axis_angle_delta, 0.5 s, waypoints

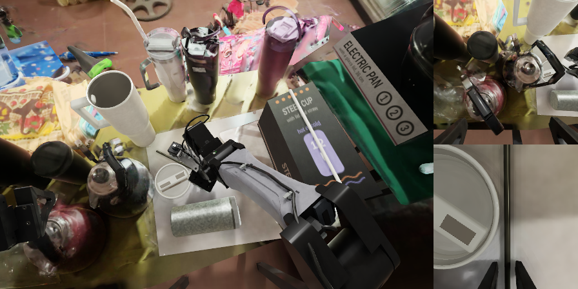R 369 7 17, 18 27 -95, 80 -60 -2, 21. L 279 279 323, 48 2 -88, 1 -100 -1, 92. Camera 179 -19 680, 38 -4 -92, -16 -99 -2

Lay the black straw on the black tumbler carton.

right position: 0.2 -0.7 1.9; rotation: -0.19 -0.10 -0.98 2.6; gripper: 0.0
left position: 0.0 0.0 0.0
